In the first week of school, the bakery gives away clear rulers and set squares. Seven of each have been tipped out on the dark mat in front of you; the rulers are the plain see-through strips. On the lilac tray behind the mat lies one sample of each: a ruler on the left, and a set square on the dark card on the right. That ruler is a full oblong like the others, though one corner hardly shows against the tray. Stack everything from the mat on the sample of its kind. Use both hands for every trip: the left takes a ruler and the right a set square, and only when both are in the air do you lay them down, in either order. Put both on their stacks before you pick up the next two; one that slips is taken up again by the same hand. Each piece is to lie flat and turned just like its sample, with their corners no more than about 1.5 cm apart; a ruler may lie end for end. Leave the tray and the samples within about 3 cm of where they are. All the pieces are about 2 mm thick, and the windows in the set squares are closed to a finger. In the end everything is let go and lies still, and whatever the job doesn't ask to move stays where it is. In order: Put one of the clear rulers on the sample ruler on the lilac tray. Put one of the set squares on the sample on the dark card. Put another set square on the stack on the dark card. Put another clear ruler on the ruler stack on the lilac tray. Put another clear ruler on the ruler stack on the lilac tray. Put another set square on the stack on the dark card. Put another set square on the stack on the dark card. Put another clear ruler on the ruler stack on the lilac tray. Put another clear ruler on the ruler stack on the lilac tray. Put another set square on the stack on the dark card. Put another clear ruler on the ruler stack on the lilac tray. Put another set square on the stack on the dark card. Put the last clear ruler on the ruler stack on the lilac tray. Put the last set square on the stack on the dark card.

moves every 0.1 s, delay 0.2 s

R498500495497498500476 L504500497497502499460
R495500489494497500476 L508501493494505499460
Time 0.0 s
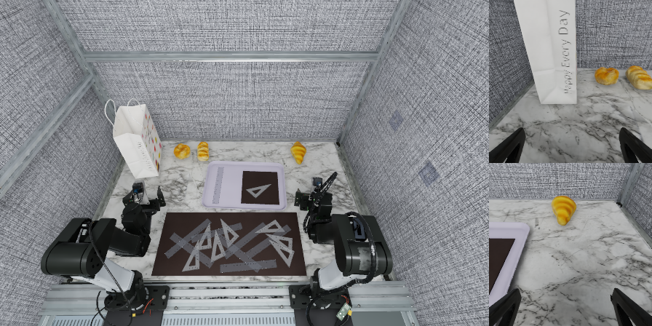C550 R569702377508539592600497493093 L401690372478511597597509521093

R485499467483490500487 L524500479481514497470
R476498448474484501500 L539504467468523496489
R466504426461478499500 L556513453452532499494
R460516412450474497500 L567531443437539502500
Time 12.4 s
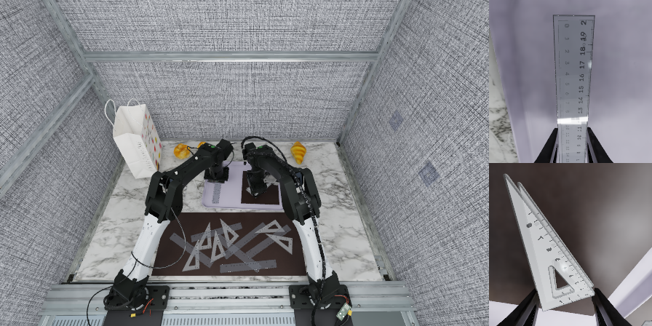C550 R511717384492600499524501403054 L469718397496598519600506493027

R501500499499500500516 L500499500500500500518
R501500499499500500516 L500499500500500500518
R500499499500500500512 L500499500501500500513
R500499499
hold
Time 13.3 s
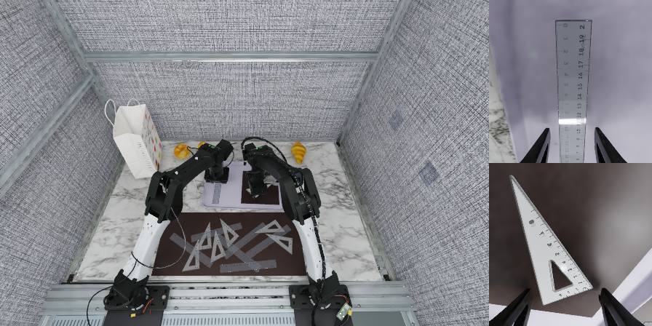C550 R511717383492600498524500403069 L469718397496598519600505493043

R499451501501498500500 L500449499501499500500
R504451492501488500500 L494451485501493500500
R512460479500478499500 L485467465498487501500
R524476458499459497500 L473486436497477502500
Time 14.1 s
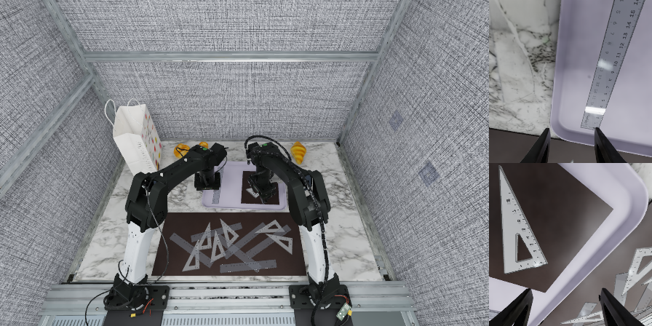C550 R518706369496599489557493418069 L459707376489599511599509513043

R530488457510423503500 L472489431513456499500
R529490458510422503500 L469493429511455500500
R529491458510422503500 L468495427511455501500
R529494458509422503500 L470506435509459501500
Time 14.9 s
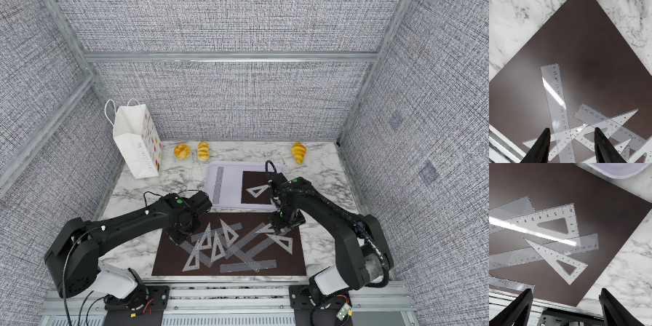C550 R538703331501600494590502543069 L442706328479597515566502575043

R504534499505474502500 L499524503505493501500
R498528510506485502500 L500516504504496501500
R496523513506491502500 L499509503504498501500
R496514513506495502500 L497504502503499502500
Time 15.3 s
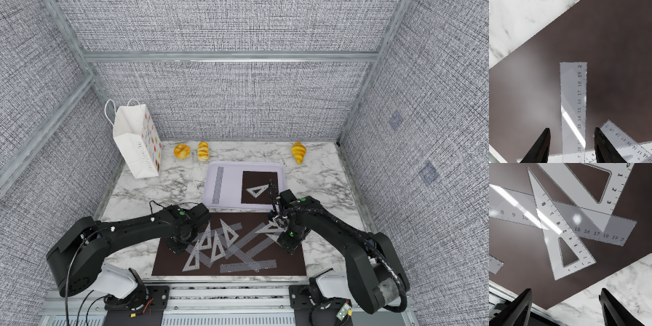C550 R544713323502600494567503574069 L441716325477596514557501582043

R497508512505496502500 L496502500502499503500
R498503510505497501500 L495500499501499503500
R499501507503498501500 L494500498501500504500
R499501505502498501500 L493500497500500504500
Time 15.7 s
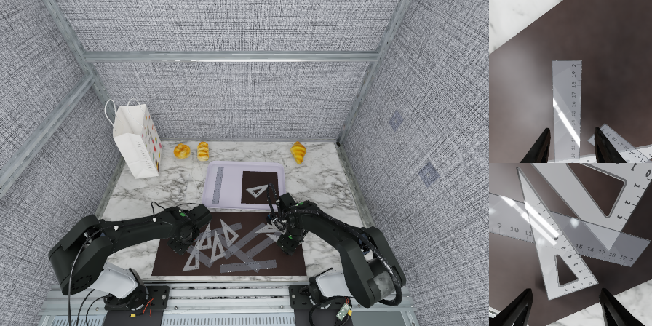C550 R543718324501600497564502577069 L442718326479596516556498583043

R500501504 L494500497500500504500
R500501503 L495500497500500503500
R500500502 L495500497
L496501497
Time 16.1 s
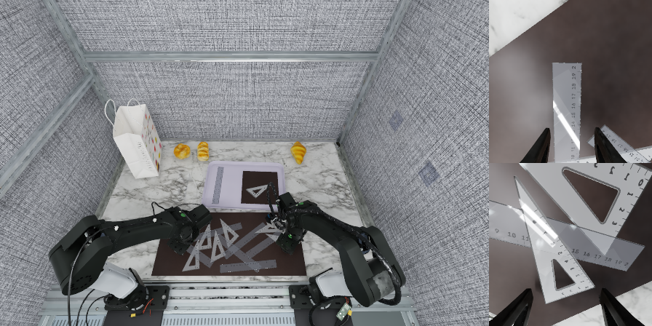C550 R543718325501600498563501577069 L441717326478596517556498583043

L497500498
hold
hold
hold
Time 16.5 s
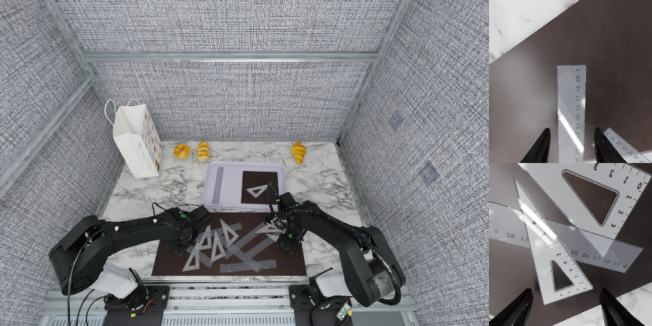C550 R543718326500600499562501578069 L440718325476595517556499583043

hold
R500503500 L502504500
R500507501 L503508499
R500509501 L503510499
R499509501 L504511501
R499506501 L505507503
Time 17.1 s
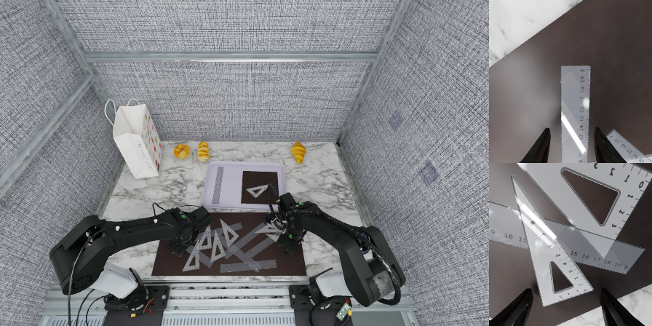C550 R543719326500600499562501578069 L439719324474595516556501583043

R499504501 L506504504
R499504500500500499474 L506504504501499498474
R499504500500500499474 L506504504501499498474
R500504499500500500485 L504503502500500498486
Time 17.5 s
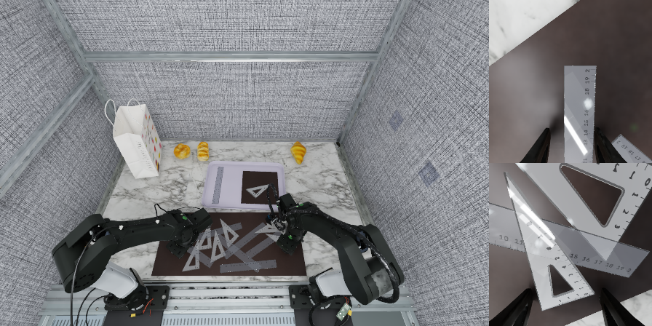C550 R543720326500600499562501578063 L439720324474595516556501583038

R500504499500501499489 L504503502500500498491
R500504499500500499489 L504503502500500498491
R500504499500500500489 L504503502500500498491
R501498499 L504497502
R500492499 L504491502
R500474500500501499490 L505473502
R499456501 L505456503
R493452512501512500490 L509453516500506499490
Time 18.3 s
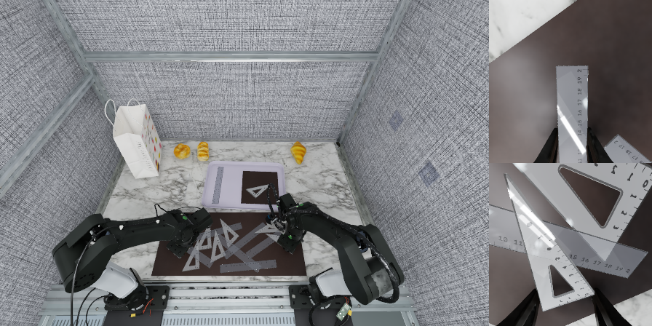C550 R543720326501600499562501578054 L440720325474595516556501583027

R489460519500522499490 L509461526499511500490
R483478529496541499490 L513478547497521503490
R477490538494555498490 L517490564496528505490
R471494548495566499490 L525494578498535505490
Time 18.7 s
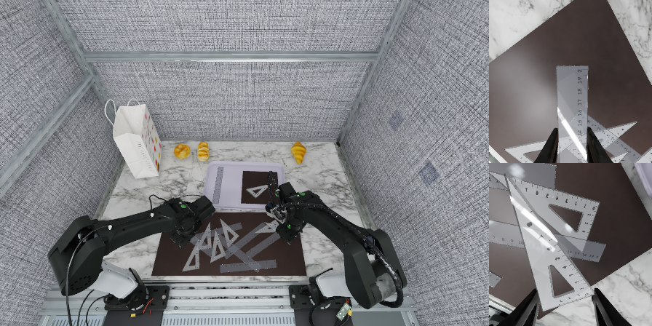C550 R540708332500600501571499570054 L444708332478595520559497580027

R467493553498571499490 L530493585500539503490
R467492554499575500490 L533491589502542501490
R466491553498576501490 L533490591502542501490
R466492551497577502490 L533490590502542501490
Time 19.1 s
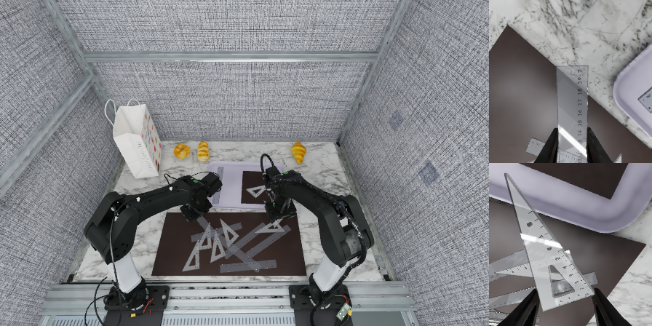C550 R532708349501600496598500519054 L452709356479595521579504561027

R465492550496577502490 L534490589501542501490
R466492549496577502490 L532490583501541501490
R467493547496576502490 L530491577500540502490
R472495537496567502490 L521495554499532502490
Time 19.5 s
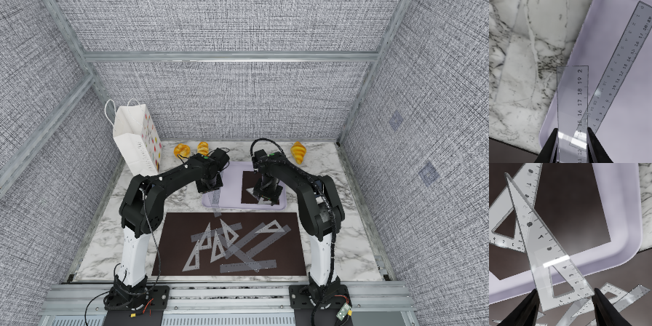C550 R521709369497600497586501449054 L462709386487594530596504528027

R477497527496557502490 L514499534499525501490
R486505510495539501490 L505503511497517501490
R492511501496524500490 L502504504498511500490
R496512495497513500490 L502501504501506498490
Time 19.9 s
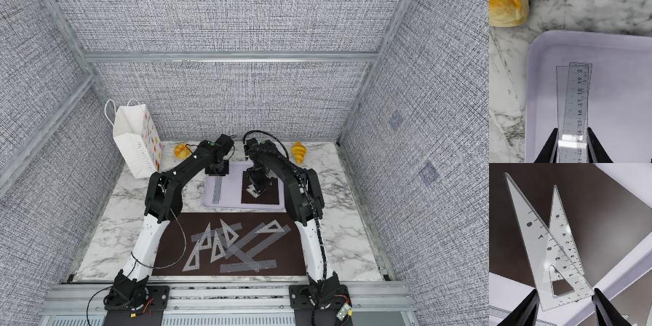C550 R512710384493600500540503409054 L469712405493594532600507501027

R496511496498507500490 L502500505502504497490
R496509498499504500490 L502499506502502497490
R495505500 L504492509504502496490
R496504499 L504490511505501496490
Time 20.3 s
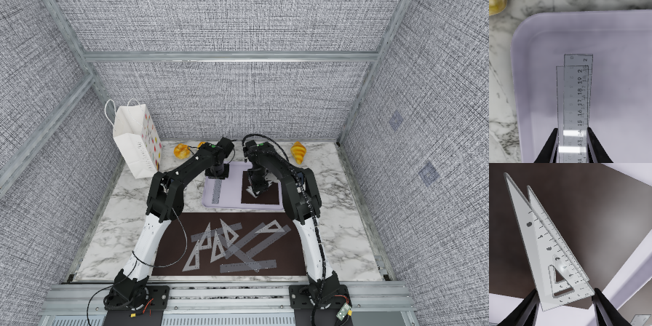C550 R512714384493600498527500404054 L469717403493596528599509494027

R496504498 L504492510504501496490
R496503497 L503492508504501496490
R497502497 L503492508503501497490
R497501497 L502491507503501497490
